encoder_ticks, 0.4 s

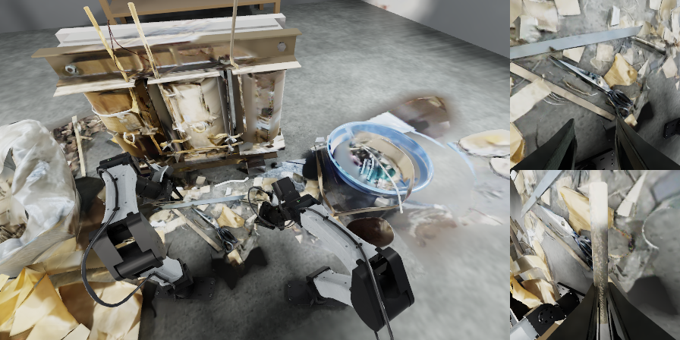R joints 29 70 47 -39 -30 46, 204 -19 126, 11 63 -77, -12 -76 -64, 10. L joints 30 85 79 -85 30 29, 251 280 189, 22 -44 -87, -1 -89 45, 36. Camera -126 -25 829, 63 3 -78, 4 -100 -1
2380,2846,2579,1606,1705,2570,10,2393,3019,2942,1079,2386,2374,36

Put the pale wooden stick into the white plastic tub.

2380,2842,2609,1632,1695,2586,0,2230,3033,2960,1033,2454,2249,36
